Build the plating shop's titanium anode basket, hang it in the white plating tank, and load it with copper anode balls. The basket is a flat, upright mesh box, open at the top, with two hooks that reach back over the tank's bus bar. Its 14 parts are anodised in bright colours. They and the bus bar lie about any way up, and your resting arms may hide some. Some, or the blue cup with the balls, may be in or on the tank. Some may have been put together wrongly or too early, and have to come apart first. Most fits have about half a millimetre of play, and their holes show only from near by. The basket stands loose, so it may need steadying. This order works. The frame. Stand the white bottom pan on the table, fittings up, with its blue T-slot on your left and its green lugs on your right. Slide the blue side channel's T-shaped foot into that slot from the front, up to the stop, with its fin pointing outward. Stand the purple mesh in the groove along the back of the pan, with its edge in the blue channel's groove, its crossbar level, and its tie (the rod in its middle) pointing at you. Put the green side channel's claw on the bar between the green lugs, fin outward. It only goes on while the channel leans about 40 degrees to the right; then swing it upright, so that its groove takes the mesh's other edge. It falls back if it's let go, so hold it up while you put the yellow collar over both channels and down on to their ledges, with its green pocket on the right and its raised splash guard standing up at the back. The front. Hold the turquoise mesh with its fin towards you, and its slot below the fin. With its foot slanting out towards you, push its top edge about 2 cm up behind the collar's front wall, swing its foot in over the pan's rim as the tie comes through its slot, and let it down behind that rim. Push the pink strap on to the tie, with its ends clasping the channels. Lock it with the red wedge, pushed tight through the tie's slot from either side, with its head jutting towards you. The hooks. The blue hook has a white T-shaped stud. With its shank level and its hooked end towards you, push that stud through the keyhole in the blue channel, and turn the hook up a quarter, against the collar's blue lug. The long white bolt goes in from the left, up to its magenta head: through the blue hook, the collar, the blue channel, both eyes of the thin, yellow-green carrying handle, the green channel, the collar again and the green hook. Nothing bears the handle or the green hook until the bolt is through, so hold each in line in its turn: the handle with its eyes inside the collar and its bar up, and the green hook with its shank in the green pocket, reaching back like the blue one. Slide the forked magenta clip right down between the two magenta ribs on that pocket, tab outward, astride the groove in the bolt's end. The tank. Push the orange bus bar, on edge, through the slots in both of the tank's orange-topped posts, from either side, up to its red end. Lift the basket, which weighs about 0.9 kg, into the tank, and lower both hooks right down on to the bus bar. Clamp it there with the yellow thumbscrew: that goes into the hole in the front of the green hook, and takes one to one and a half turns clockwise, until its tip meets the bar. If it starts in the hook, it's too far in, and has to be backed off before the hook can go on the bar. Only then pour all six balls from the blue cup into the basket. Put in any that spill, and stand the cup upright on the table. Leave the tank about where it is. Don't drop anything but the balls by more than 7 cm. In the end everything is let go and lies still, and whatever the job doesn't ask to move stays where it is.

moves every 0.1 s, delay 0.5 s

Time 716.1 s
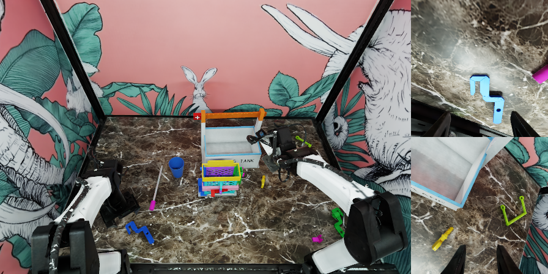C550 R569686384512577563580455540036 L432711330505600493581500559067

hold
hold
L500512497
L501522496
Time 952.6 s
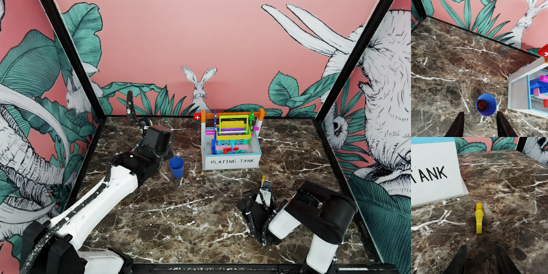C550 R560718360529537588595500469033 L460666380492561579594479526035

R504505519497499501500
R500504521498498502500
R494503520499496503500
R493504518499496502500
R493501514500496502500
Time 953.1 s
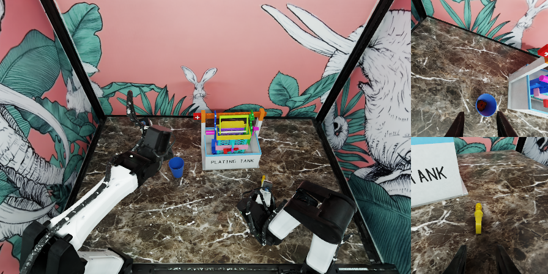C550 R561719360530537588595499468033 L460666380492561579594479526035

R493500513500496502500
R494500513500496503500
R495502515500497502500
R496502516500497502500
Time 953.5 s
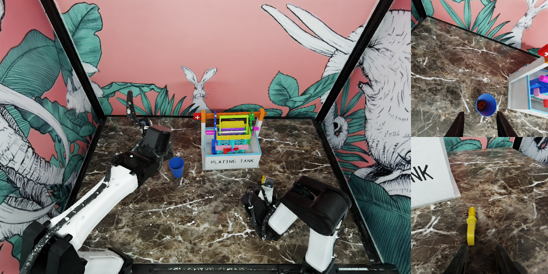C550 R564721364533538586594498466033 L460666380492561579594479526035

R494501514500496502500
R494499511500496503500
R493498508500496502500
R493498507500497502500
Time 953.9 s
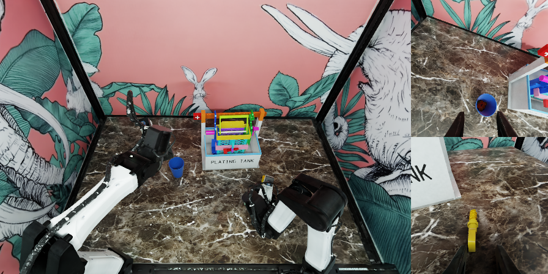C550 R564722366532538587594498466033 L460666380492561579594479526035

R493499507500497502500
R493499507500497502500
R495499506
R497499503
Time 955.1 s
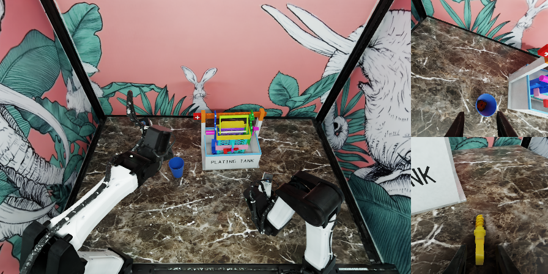C550 R563722370528539587595500469033 L460666380492561579594479526035

R500500500500500500467
R500500500500500500487
R500499500500501500494
R500500500500500500494
R500500500500501500494
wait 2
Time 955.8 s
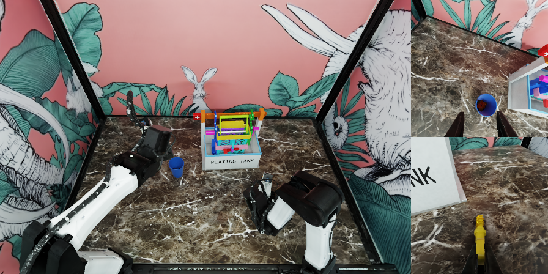C550 R563722370528539588595500469007 L460666380492561579594479526035

R502500499
R502500499
hold
hold
hold
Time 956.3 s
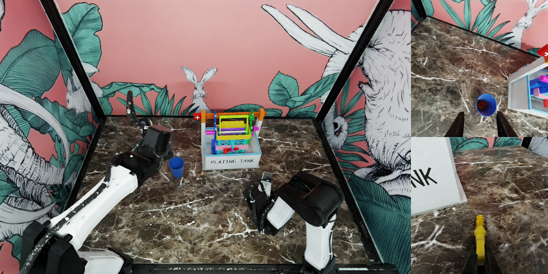C550 R563722370528539588595500469007 L460666380492561579594479526035

hold
hold
hold
hold
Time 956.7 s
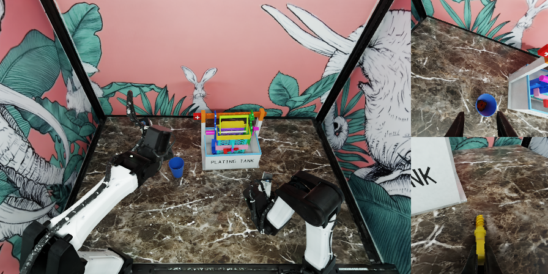C550 R563722370528539587595500469007 L460666380492561579594479526035

hold
R500497500
R500495500
R500493501
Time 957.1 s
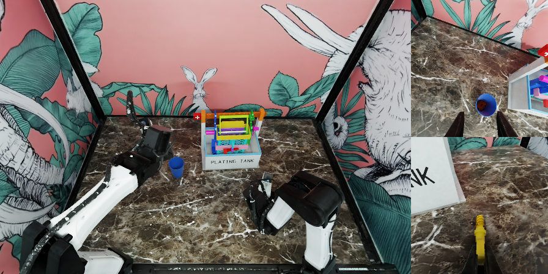C550 R563722370529539587595500468007 L460666380492561579594479526035

R499491501
R499490501
R499490501
R499490501
R499491501
R498490502
R498490502
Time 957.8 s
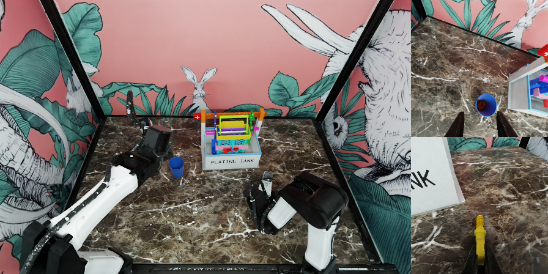C550 R563721370530540587595499468007 L460666380492561579594479526035

R498485503501499499494
R498481503
R496473505501497496494
R495466507500495494494
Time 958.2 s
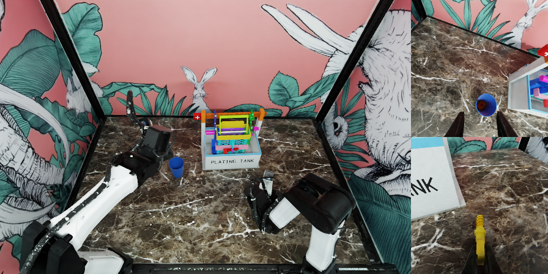C550 R563719370529540587595499468007 L460666380492561579594479526035

R494461509499494489494
R493460509498492486494
R493459510498491482494
R495460509497490479494
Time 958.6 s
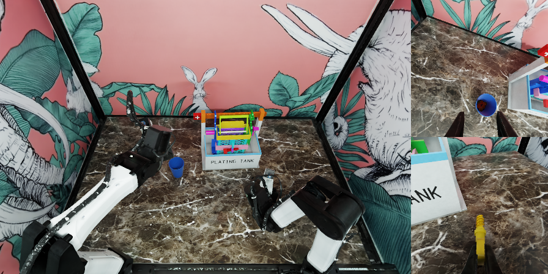C550 R563714370529539587595500468007 L460666380492561579594479526035

R494464510497489475494
R493468512498488473494
R492474514498488472494
R491476515499488471494
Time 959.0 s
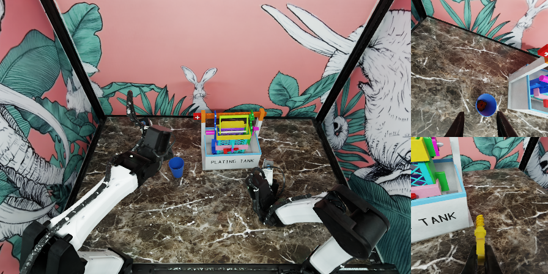C550 R561701373527535590596494473007 L460666380492561579594479526035

R490473517501488472494
R488470519503488473494
R487469519504488474494
R486469520504489474494
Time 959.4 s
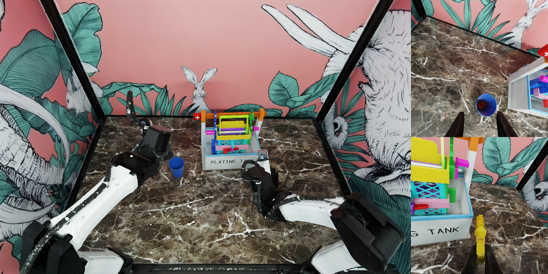C550 R559691376525531592595473483007 L460666380492561579594479526035

R486469519504489473494
R486469519504489473494
R487469518505490473494
R487468517505491473494
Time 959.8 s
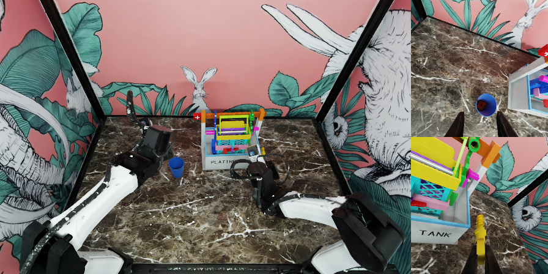C550 R558685380525526593584447493007 L460666380492561579594479526035

R488468517506492473494
R488466516506492474494
R489469516507493474494
R489472516507493473494
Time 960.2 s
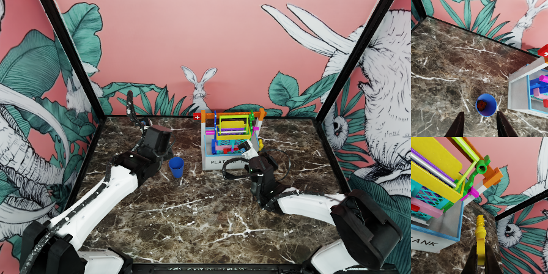C550 R555678384523519595567426499007 L460666380492561579594479526035

R489483515507494474494
R489491514507495475494
R490496514507496478494
R492499513508496480494
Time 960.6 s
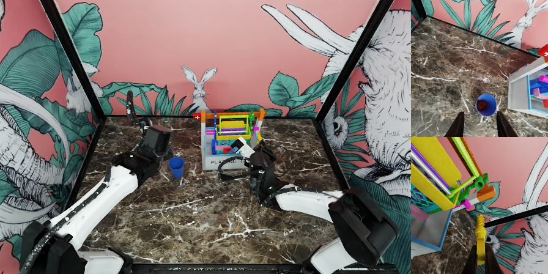C550 R554671387522512597544410501007 L460666380492561579594479526035

R494495514508496486494
R494491515508496492494
R494488514507496496494
R493486514507496498494
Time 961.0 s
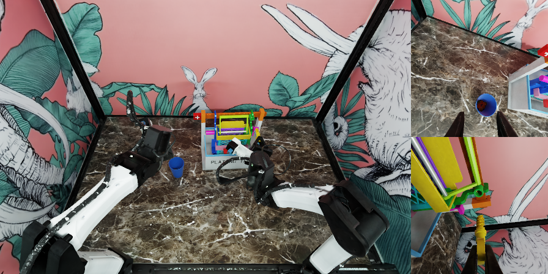C550 R552671391521506598518402502007 L460666380492561579594479526035

R492487514507496499494
R493489513506496500494
R493491513505496499494
R493491512505496500494
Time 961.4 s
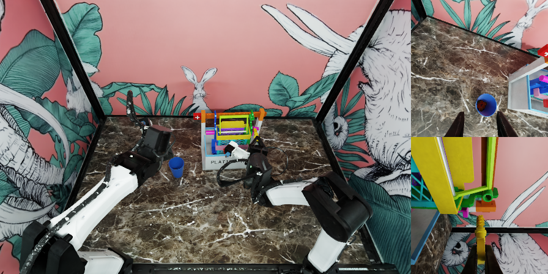C550 R552674395521502598502400501007 L460666380492561579594479526035

R493491510505496500494
R493491507505496501494
R493491505505496501494
R493490504505496501494
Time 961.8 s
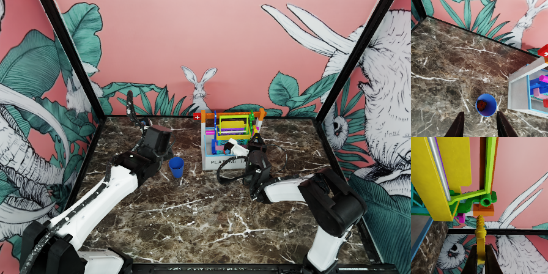C550 R551674398521500598500400500007 L460666380492561579594479526035

R494491504505496501494
R494491504505496502494
R495492504505497502494
R496493503503498501494
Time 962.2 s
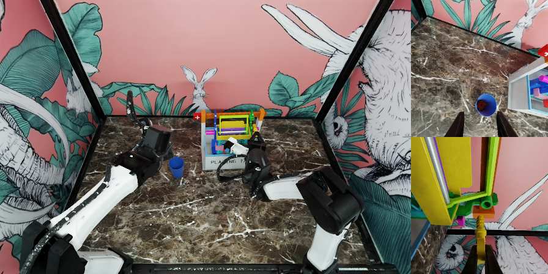C550 R551674399521499598498400500007 L460666380492561579594479526035

R498496501
hold
hold
hold
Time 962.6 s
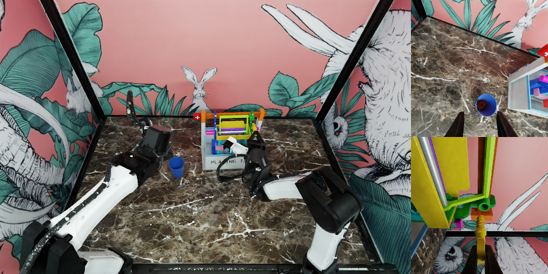C550 R550673400519498598499400498007 L460666380492561579594479526035

hold
hold
R501502502501501501494
R501502505501502501494
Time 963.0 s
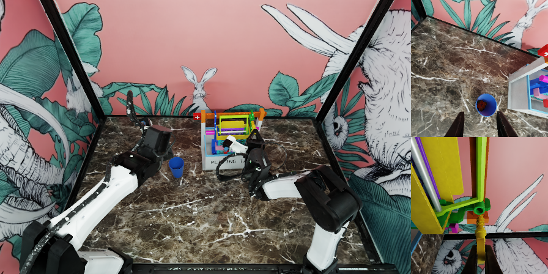C550 R549671400518495598500400495007 L460666380492561579594479526035

R500503508502503502494
R500502508502503502494
R501500505502503502494
R502499501501502502494
R503498500
R502499500
R502499500
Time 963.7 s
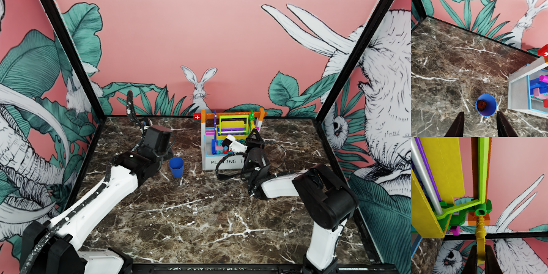C550 R549672402518495598500400495007 L460666380492561579594479526035

R502499500
hold
hold
hold
hold
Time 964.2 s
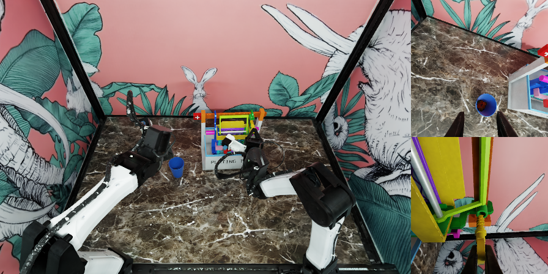C550 R549673403519494598500400494007 L460666380492561579594479526035

hold
R500499503
R500499506501499500494
R500500507
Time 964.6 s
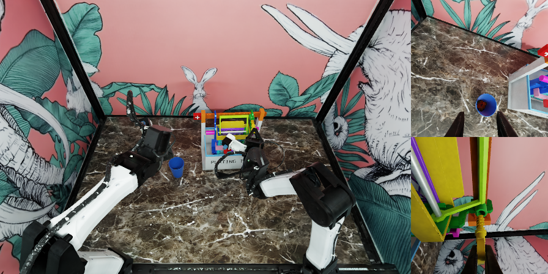C550 R549672403520494598501400494007 L460666380492561579594479526035

R498503505
R497504502
R496503501
R496502501
R496502501
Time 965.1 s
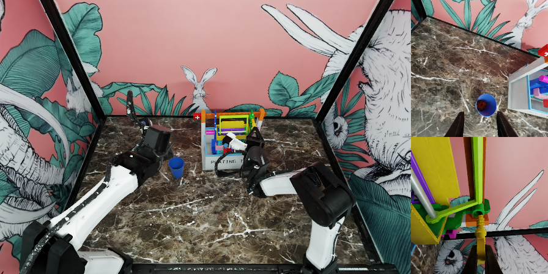C550 R550671404521493597503400492007 L460666380492561579594479526035

R496502500
R497502500
R498502500
hold
hold
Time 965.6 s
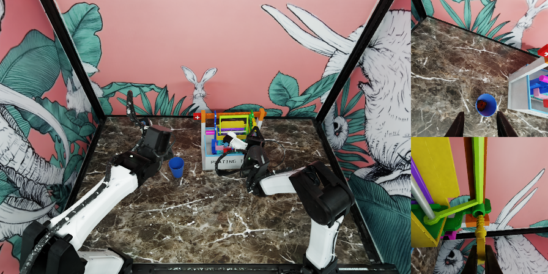C550 R551672404521493597503400492007 L460666380492561579594479526035

hold
hold
R500500501
R500500503
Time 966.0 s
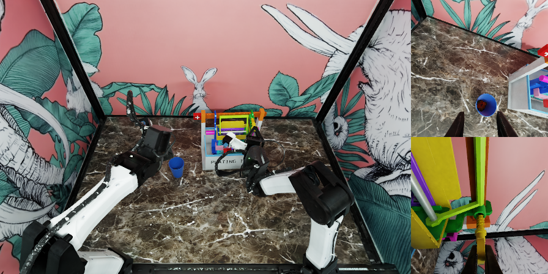C550 R550672405520493598502400492007 L460666380492561579594479526035

R499500504499500507494
R499500505499499514494
R499501505498498520494
R499500504498498523494
R499500504498498524494
R499500503497497524494
R499500502496497524494
R499500503496496525494
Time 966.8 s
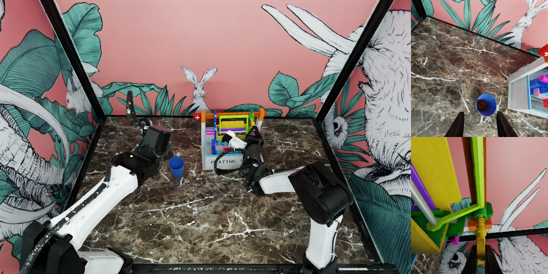C550 R550672406520494598509401492007 L460666380492561579594479526035

R499500504496496525494
R498500505497496525494
R499499505497496518494
R500500500500500500494
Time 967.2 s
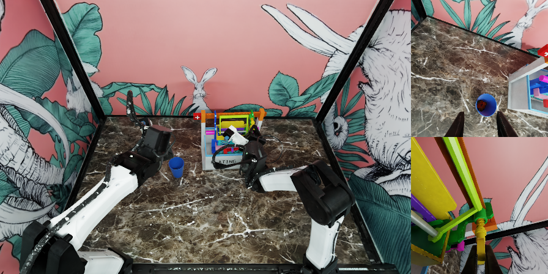C550 R550672407521498598532406492007 L460666380492561579594479526035

R500500500500500500494
hold
hold
hold
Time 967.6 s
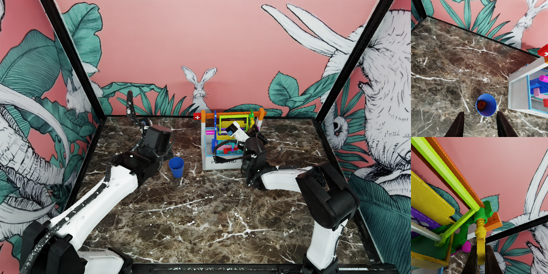C550 R550672408520504598553415493007 L460666380492561579594479526035

R500499499498498508494
R500499499495496514494
R500499498494495521494
R500499499494495524494
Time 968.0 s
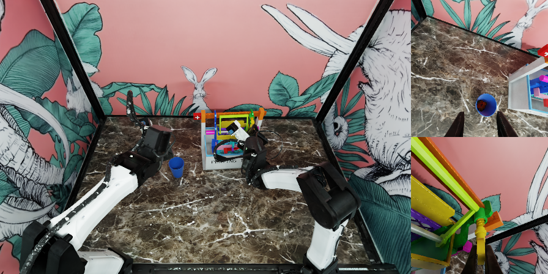C550 R550672408519504598554416493007 L460666380492561579594479526035

R500499499495496527494
R500500499495496528494
R500499499496496528494
R499499499496496529494
R499499499496496529494
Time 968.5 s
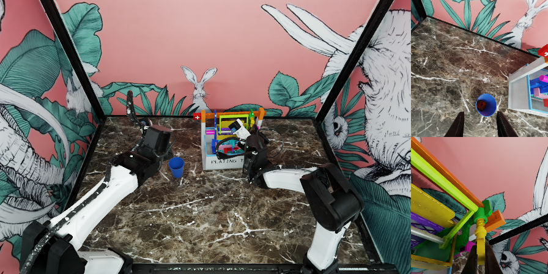C550 R550672408517508598565424495007 L460666380492561579594479526035

R499499498496496529494
R499499498496496529494
R499499497496496529494
R499499497496496529494
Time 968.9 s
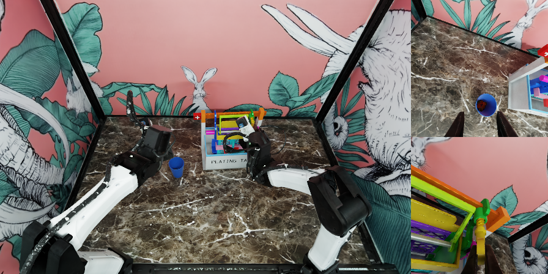C550 R550672408511514598583444498007 L460666380492561579594479526035

R499499496496496529494
R499499496496495530494
R499498495497495530494
R499498493497495530494
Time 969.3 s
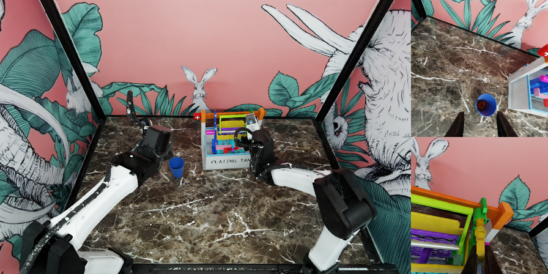C550 R550673408505517598595470500007 L460666380492561579594479526035

R499498492497496529494
R499498492497496529494
R499498494498496529494
R499498496498496529494
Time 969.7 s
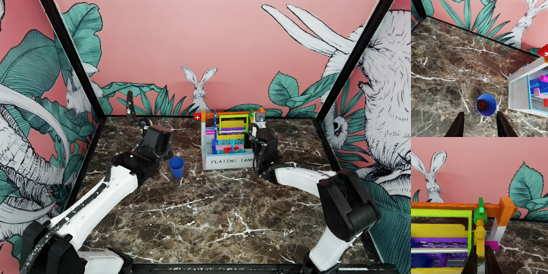C550 R550673408498520598600498503007 L460666380492561579594479526035

R499499497498496529494
R499498497498497529494
R499498497498496529494
R499498496498497529494
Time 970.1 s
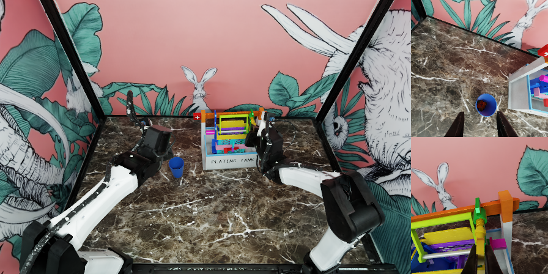C550 R550673408490520597596526505007 L460666380492561579594479526035

R499498497499497529494
R498499498499497529494
R498499500499497529494
R498499501499497529494
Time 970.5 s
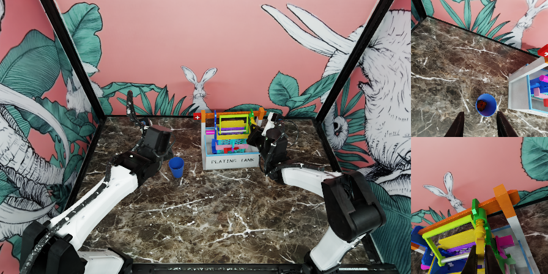C550 R550673408482518597585553506007 L460666380492561579594479526035

R498499501500497529494
R499499499500497529494
R500498497500496529494
R500498496499496529494
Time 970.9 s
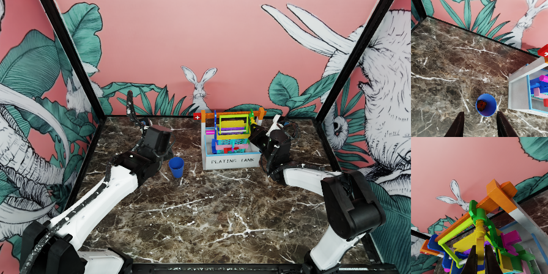C550 R550673409476514596566575505007 L460666380492561579594479526035

R500498496499496529494
R499498498499497528494
R499498499499497528494
R499498499499497528494
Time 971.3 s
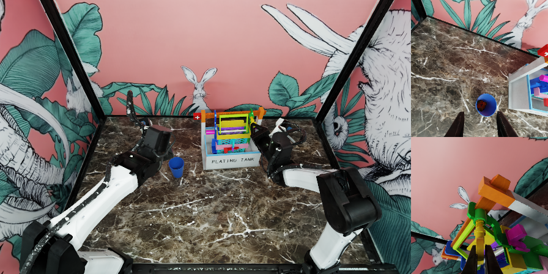C550 R550673409472507596542591505007 L460666380492561579594479526035

R500498498499497529494
R500498497500497520494
R500498496500498512494
R500499496501499505494
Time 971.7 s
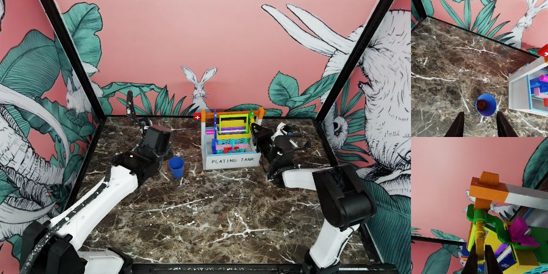C550 R550673410469501595514599504007 L460666380492561579594479526035

R500499496
R500500500500500500494
hold
hold
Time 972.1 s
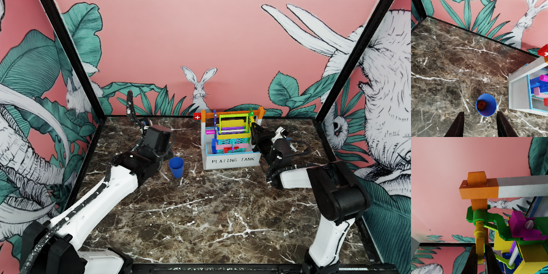C550 R549673410469494595489599503007 L460666380492561579594479526035

hold
hold
hold
hold
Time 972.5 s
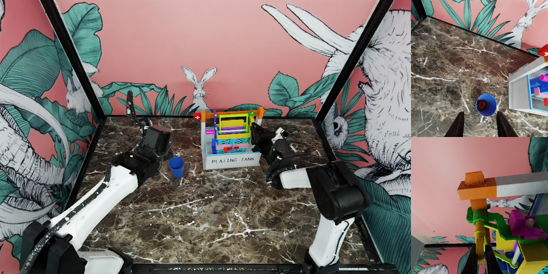C550 R549673410469493595485599502007 L460666380492561579594479526035

hold
R500500500500500500514
R500500500500500500508
R500500500500500500505
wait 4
R500501500499507500528
